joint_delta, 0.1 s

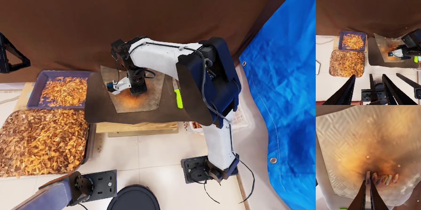R joints 35 129 99 -60 0 -62, 354 22 35, 2 2 -100, 99 13 2, 11. L joints 13 77 98 -83 8 12, 279 272 326, 49 -2 -87, -2 -100 1, 61. Camera 60 8 549, 39 -12 -91, -14 -99 7

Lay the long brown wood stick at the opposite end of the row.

R501520495504502501511 L500500500500500500501
